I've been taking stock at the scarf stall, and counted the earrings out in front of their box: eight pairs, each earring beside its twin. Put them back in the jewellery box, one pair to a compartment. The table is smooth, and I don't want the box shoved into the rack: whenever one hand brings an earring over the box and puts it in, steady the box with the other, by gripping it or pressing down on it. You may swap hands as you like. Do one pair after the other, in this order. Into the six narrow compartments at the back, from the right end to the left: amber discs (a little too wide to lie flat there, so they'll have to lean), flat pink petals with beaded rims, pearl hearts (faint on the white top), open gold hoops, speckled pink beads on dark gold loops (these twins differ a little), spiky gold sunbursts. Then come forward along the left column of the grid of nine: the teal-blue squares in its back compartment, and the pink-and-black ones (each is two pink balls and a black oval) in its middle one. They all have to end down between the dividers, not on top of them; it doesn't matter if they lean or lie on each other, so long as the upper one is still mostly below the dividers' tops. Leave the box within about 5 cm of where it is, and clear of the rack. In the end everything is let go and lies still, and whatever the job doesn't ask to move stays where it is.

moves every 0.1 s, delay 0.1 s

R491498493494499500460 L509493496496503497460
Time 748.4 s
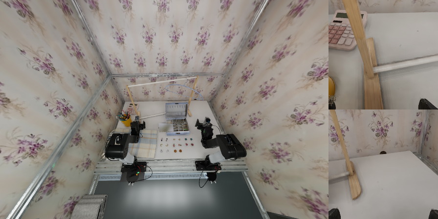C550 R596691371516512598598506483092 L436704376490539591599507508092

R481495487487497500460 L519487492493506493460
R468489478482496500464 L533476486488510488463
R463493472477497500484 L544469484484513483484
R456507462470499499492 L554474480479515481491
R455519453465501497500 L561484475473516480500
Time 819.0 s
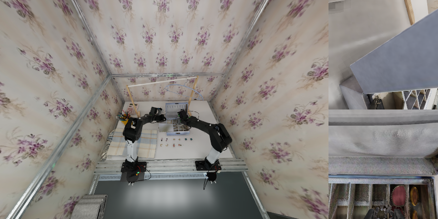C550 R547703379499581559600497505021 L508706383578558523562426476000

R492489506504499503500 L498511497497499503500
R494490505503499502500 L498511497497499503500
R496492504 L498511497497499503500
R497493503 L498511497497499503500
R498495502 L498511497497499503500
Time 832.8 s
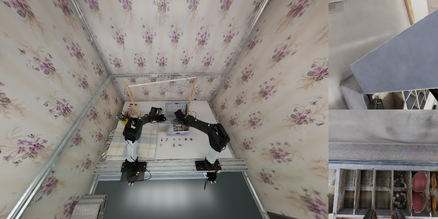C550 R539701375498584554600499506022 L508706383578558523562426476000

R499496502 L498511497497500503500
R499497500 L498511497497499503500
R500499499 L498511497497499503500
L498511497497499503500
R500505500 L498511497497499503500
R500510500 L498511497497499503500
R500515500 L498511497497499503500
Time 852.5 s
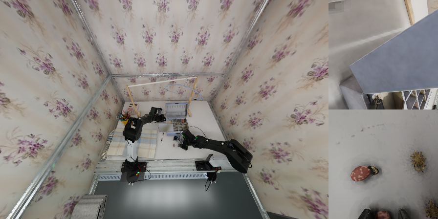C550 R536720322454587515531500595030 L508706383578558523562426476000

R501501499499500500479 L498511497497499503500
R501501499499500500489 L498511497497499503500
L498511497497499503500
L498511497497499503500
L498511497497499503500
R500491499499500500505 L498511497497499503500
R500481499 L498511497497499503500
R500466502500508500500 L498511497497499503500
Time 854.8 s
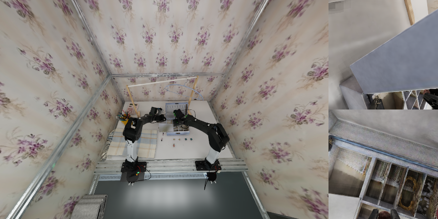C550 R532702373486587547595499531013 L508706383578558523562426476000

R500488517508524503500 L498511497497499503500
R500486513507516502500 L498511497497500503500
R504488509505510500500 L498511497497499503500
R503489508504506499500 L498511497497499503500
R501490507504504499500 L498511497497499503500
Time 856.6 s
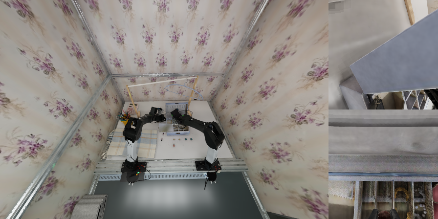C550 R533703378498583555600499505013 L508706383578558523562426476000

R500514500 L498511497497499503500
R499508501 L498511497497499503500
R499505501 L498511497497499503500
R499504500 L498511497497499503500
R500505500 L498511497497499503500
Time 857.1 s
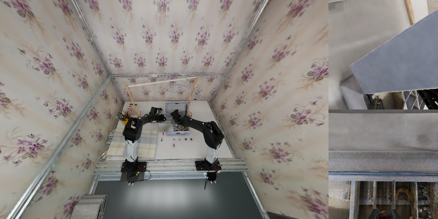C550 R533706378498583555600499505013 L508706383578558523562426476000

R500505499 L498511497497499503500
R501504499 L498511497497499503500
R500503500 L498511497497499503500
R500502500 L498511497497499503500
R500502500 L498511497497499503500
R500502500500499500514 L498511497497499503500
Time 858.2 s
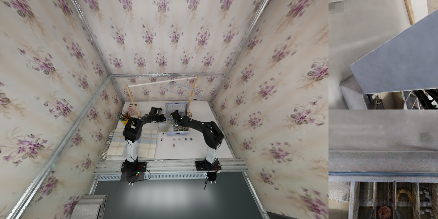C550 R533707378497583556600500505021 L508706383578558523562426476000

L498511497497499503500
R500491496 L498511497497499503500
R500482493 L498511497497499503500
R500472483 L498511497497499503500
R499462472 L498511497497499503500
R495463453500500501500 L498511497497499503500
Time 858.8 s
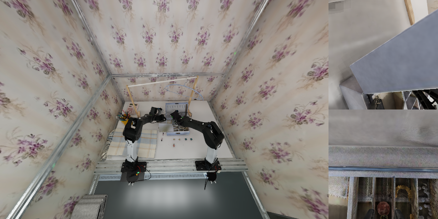C550 R533706376498584554600498507021 L508706383578558523562426476000

R493468440 L498511497497499503500
R496482428499503501500 L498511497497499503500
R499491423498504499500 L498511497497499503500
R501495424498505499500 L498511497497499503500
R502495425499506500500 L498511497497499503500
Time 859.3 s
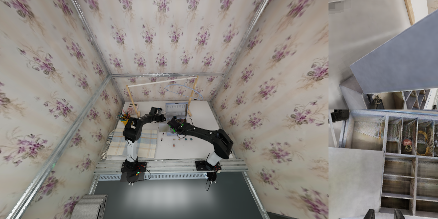C550 R526699350493585552599499514021 L508706383578558523562426476000

R504506434500507500500 L498511497497500503500
R506516442500508500500 L498511497497499503500
R509525456500509500500 L498511497497499503500
R508526467501509501500 L498511497497499503500
R505521479502508502500 L498511497497499503500
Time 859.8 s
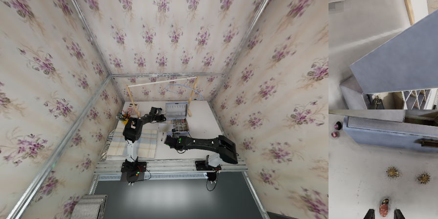C550 R524707322495588548599498515021 L508706383578558523562426476000

R501518485502507502500 L498511497497499503500
R500510492502505502500 L498511497497499503500
R501504497501504502500 L498511497497499503500
R502499501502504502500 L498511497497499503500
R502497502502503501500 L498511497497499503500
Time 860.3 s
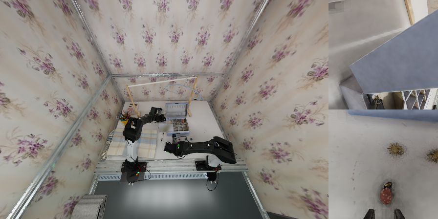C550 R524714316495588546599499512021 L508706383578558523562426476000

R503497502502503500500 L498511497497500503500
R504497501502503500500 L498511497497499503500
R504497501 L498511497497499503500
R504497501 L498511497497499503500
R504497501 L498511497497499503500
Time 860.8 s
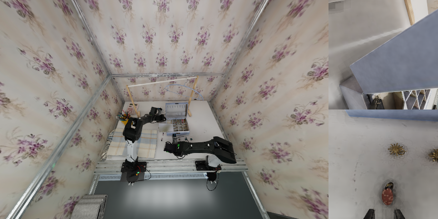C550 R524714316495588547599500510021 L508706383578558523562426476000

R504498501 L498511497497499503500
R502498501 L498511497497499503500
R502498500 L498511497497499503500
L498511497497499503500
L498511497497499503500
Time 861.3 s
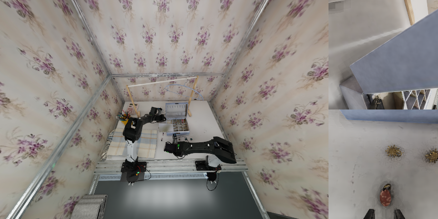C550 R524713317496587548600500509021 L508706383578558523562426476000

L498511497497499503500
L498511497497499503500
L498511497497499503500
R499503505500498500510 L498511497497499503500
R499507510499497500510 L498511497497500503500
R499513511499496500505 L498511497497499503500
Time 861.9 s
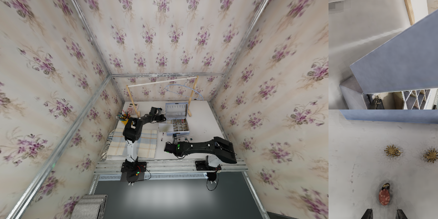C550 R525713317496587548600499509027 L508706383578558523562426476000

R497516511499496501500 L498511497497499503500
R495517506499496501500 L498511497497499503500
R493518503499496501500 L498511497497499503500
R492516502498497501500 L498511497497500503500
R493515501498498501500 L498511497497500503500
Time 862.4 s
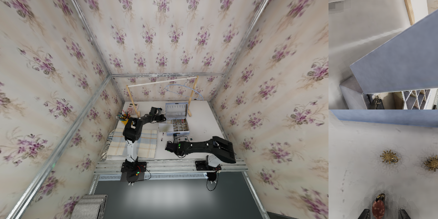C550 R526717319495587549599499512030 L508706383578558523562426476000

R494511501 L498511497497499503500
R495509501 L498511497497499503500
R496508501 L498511497497499503500
R496508500 L498511497497499503500
R497508500498498499500 L498511497497499503500
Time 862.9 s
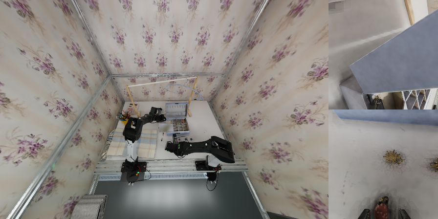C550 R525718320494587550599500512030 L508706383578558523562426476000

R497508500498498499500 L498511497497500503500
R498507500 L498511497497499503500
R498504500 L498511497497499503500
R498502500 L498511497497499503500
L498511497497499503500
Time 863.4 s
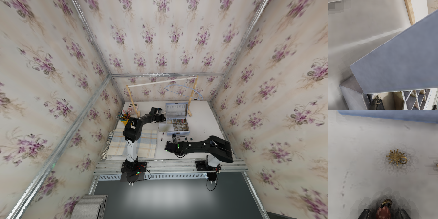C550 R524720320494587548599500514030 L508706383578558523562426476000

L498511497497499503500
L498511497497499503500
R501502499 L498511497497499503500
L498511497497499503500
L498511497497499503500
L498511497497499503500
R501501499499500499478 L498511497497499503500
R501501499499500499478 L498511497497499503500
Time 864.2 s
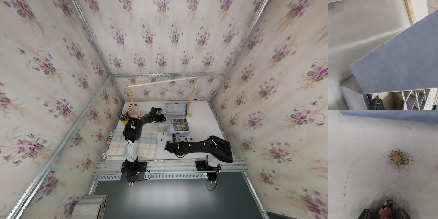C550 R524720320493587548599500514025 L508706383578558523562426476000

R502501499499500499489 L498511497497499503500
R503501499 L498511497497499503500
R503501499 L498511497497499503500
R503501499 L498511497497499503500
R504491499499501499506 L498511497497499503500
R504481499 L498511497497500503500
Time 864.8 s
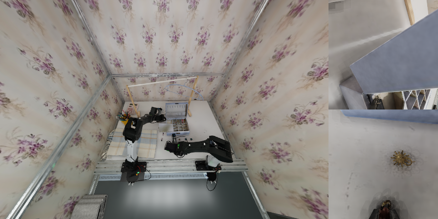C550 R523720320492587548599501514012 L508706383578558523562426476000

R503464504500501499500 L498511497497499503500
R501448509503501501500 L498511497497499503500
R500433526505502503500 L498511497497499503500
R505429539506502503500 L498511497497499503500
R512443558506502500500 L498511497497499503500
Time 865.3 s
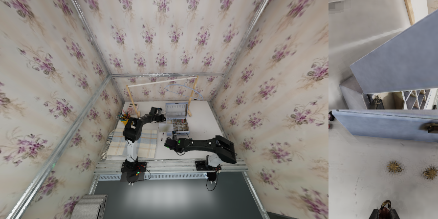C550 R524708324494587548599500512012 L508706383578558523562426476000

R516457568506500499500 L498511497497499503500
R515473574505498498500 L498511497497499503500
R511483578505496499500 L498511497497499503500
R503488577506495500500 L498511497497499503500
R499486576507495502500 L498511497497499503500
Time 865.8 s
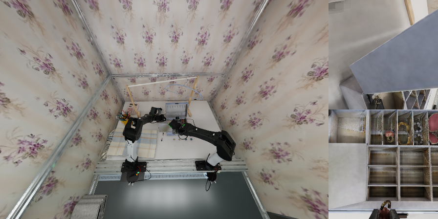C550 R532698353500586551600497504012 L508706383578558523562426476000

R494487567509495504500 L498511497497499503500
R492489561510495505500 L498511497497499503500
R490496546510496504500 L498511497497499503500
R488500537510497504500 L498511497497500503500
R487495526511499505500 L498511497497499503500
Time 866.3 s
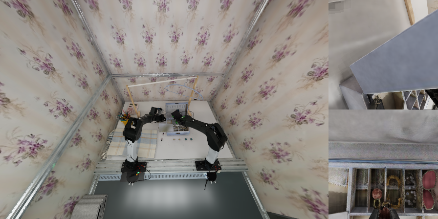C550 R535702375500584554600496506012 L508706383578558523562426476000

R488489521511500505500 L498511497497499503500
R491485516510501505500 L498511497497499503500
R494486511508501504500 L498511497497499503500
R497488509507501502500 L498511497497499503500
R498490507506501502500 L498511497497499503500
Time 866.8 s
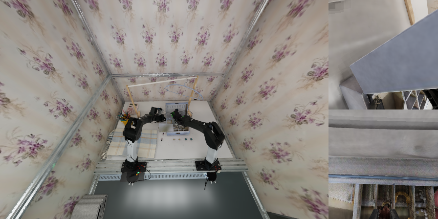C550 R532703379497581558600499507012 L508706383578558523562426476000

R499490506505501502500 L498511497497499503500
R499491505504501501500 L498511497497499503500
R499491504504501501500 L498511497497499503500
R499492503503501501500 L498511497497499503500
R499493502 L498511497497500503500
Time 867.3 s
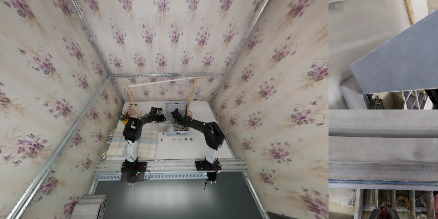C550 R532702380497579561600499506012 L508706383578558523562426476000

R499494500 L498511497497499503500
R499495500 L498511497497499503500
R499495499 L498511497497499503500
R499495500 L498511497497499503500
R500495500 L498511497497499503500
R500497500 L498511497497500503500
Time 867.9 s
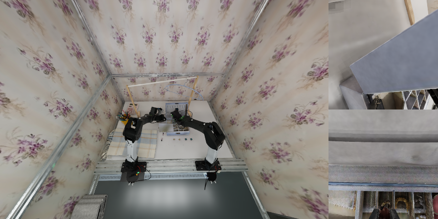C550 R532701381497578562600499506012 L508706383578558523562426476000

L498511497497500503500
L498511497497499503500
L498511497497499503500
L498511497497499503500
R500506501 L498511497497499503500
R501512502 L498511497497499503500
R501516501 L498511497497499503500
R501521501 L498511497497499503500
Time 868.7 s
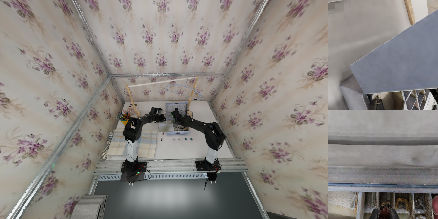C550 R532700381496578563600500506012 L508706383578558523562426476000

R501521500 L498511497497499503500
R501520501 L498511497497499503500
R501519501 L498511497497499503500
R501518501 L498511497497499503500
R501517501497500498500 L498511497497499503500
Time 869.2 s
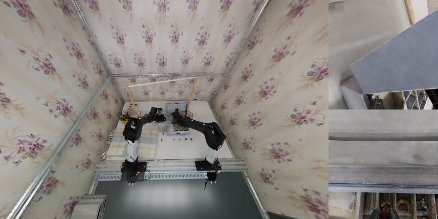C550 R532702381495577564600501506012 L508706383578558523562426476000

R502517500497500498500 L498511497497499503500
R502517500497500498500 L498511497497499503500
R502517500497500498500 L498511497497499503500
R502516500497500498500 L498511497497499503500
R502510500 L498511497497500503500
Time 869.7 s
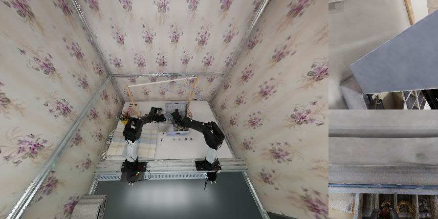C550 R532705381496578563600500506012 L508706383578558523562426476000

R501504500 L498511497497499503500
L498511497497499503500
L498511497497499503500
L498511497497499503500
R499500499500499500514 L498511497497499503500
R499500499500499500509 L498511497497500503500
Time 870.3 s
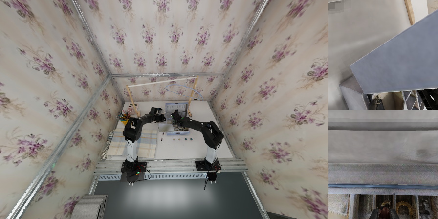C550 R533706381497578562600499505014 L508706383578558523562426476000

L498511497497499503500
L498511497497499503500
L498511497497499503500
L498511497497499503500
L498511497497499503500
R500489497 L498511497497499503500
R500480494 L498511497497499503500
R499471480500497500500 L498511497497499503500
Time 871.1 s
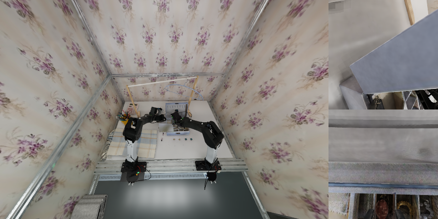C550 R533707381497578562600499506021 L508706383578558523562426476000

R499462468499495500500 L498511497497499503500
R495465448499490500500 L498511497497499503500
R493478431497485499500 L498511497497499503500
R493494416494481497500 L498511497497499503500
R494500413493480496500 L498511497497500503500
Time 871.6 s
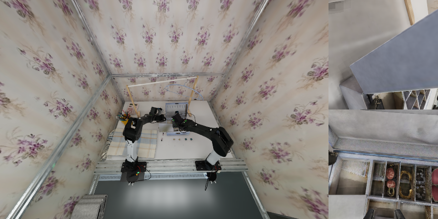C550 R531697365489578561599500517021 L508706383578558523562426476000

R494505419493480496500 L498511497497499503500
R495510425494481497500 L498511497497499503500
R498525446494482497500 L498511497497499503500
R501537464494482497500 L498511497497499503500
R499537483495481498500 L498511497497499503500
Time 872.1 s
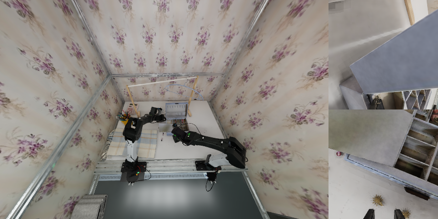C550 R528703335478584550590498544021 L508706383578558523562426476000

R495529493496480500500 L498511497497499503500
R490515500497479502500 L498511497497500503500
R489508501497478501500 L498511497497499503500
R490501499498483501500 L498511497497499503500
R492500498499488501500 L498511497497499503500
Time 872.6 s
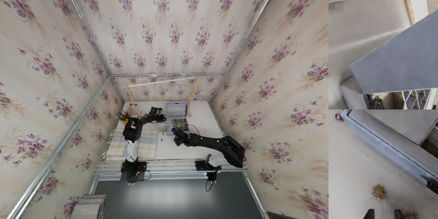C550 R529713333470588538578499563021 L508706383578558523562426476000

R494499498499493501500 L498511497497500503500
R496498500499496501500 L498511497497499503500
R498499500 L498511497497499503500
R498498500 L498511497497499503500
R498498500 L498511497497499503500
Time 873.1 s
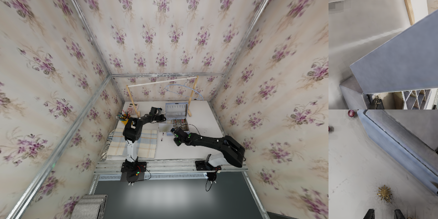C550 R528713332467588535573500569021 L508706383578558523562426476000

R498498501 L498511497497500503500
R499498501 L498511497497499503500
R499498502 L498511497497499503500
R499498501 L498511497497499503500
L498511497497500503500
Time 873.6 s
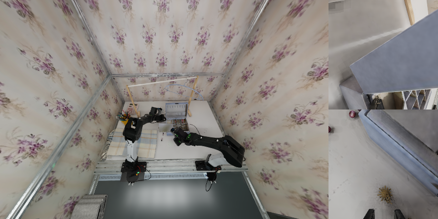C550 R528713332467588535572500569021 L508706383578558523562426476000

L498511497497499503500
L498511497497499503500
L498511497497499503500
R497504504500500500513 L498511497497499503500
R493507508500500500513 L498511497497499503500
R492512510500500500508 L498511497497499503500
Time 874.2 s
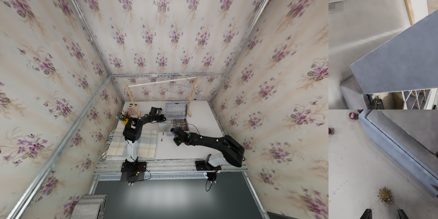C550 R527714333467588534573500569030 L508706383578558523562426476000

R491512511 L498511497497499503500
R492510508502500503500 L498511497497499503500
R493509506503500503500 L498511497497499503500
R495507505503500503500 L498511497497500503500
R498508502 L498511497497499503500
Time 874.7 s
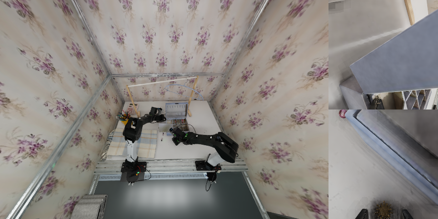C550 R525719335468589534573500569034 L508706383578558523562426476000

R500507500 L498511497497499503500
R501506499 L498511497497499503500
R502505498 L498511497497499503500
R502505498 L498511497497499503500
R502505498 L498511497497499503500
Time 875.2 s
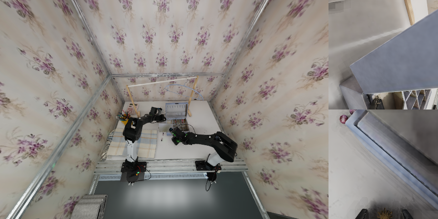C550 R524719336467588535573500569034 L508706383578558523562426476000

R502504498 L498511497497500503500
R501502499 L498511497497499503500
L498511497497499503500
L498511497497499503500
R501501499 L498511497497499503500
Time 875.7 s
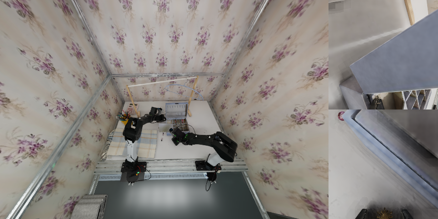C550 R525720336466587535573500569034 L508706383578558523562426476000

R501501499 L498511497497500503500
R501501499 L498511497497499503500
R501501499 L498511497497499503500
R501501499 L498511497497499503500
R501501499 L498511497497499503500
R501501499 L498511497497500503500
R501501499 L498511497497499503500
R501501499 L498511497497499503500
R501501499 L498511497497499503500
L498511497497499503500
R501501499 L498511497497499503500
L498511497497499503500
L498511497497499503500
L498511497497499503500
L498511497497499503500
R501501499500500500476 L498511497497499503500
R501501499500500500476 L498511497497499503500
R502501500500500499487 L498511497497499503500
R502501500500500499494 L498511497497499503500
